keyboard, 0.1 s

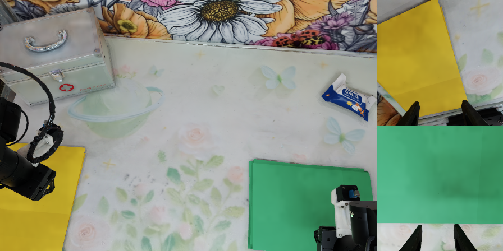R 288 673 40, 2 94 33, 100 0 -8, 40. L -329 652 148, -1 100 -1, 92 0 -40, 55. Camera 772, 0 92 40, 100 0 0

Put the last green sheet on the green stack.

R> r1
